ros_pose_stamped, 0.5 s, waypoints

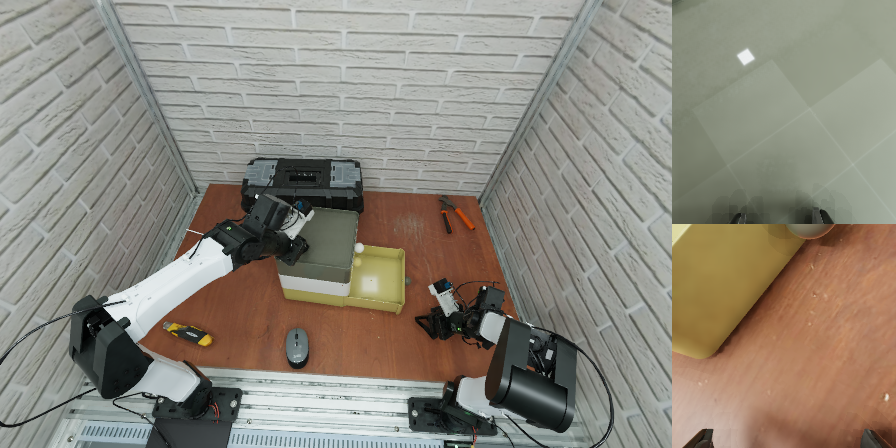R 244 -285 22, 46 54 -70, 53 -80 -27, 63. L 334 82 223, 53 -38 -75, -58 -81 0, 31. Camera -123 -25 859, 64 2 -77, 4 -100 1
right_pose: {position: {x: 0.2441, y: -0.2848, z: 0.0220}, orientation: {x: -0.896, y: -0.219, z: -0.313, w: 0.225}}
right_gripper: {position: 0.0634}
left_pose: {position: {x: 0.3341, y: 0.0817, z: 0.2228}, orientation: {x: 0.892, y: -0.285, z: 0.334, w: 0.109}}
left_gripper: {position: 0.0312}

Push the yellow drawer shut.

right_pose: {position: {x: 0.3245, y: -0.2770, z: 0.0632}, orientation: {x: -0.750, y: -0.388, z: -0.473, w: 0.251}}
right_gripper: {position: 0.0624}
left_pose: {position: {x: 0.3266, y: 0.0874, z: 0.2033}, orientation: {x: 0.905, y: -0.288, z: 0.298, w: 0.096}}
left_gripper: {position: 0.0301}
